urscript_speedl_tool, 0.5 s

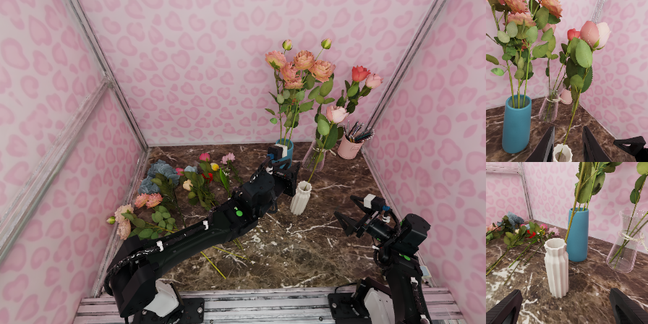R 333 672 357, -64 10 77, 77 0 64, 89. L 140 518 414, 62 3 78, 76 -26 -60, 29. Camera 876, -1 77 63, 100 1 0

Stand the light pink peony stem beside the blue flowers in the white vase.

speedl(in_tool([0.000, 0.000, 0.000, 0.00, 0.00, 0.00]), a=5) # right
rq_move(7) # right
speedl(in_tool([-0.034, -0.089, -0.070, 0.42, -0.20, -0.29]), a=5) # left
rq_move(184) # left
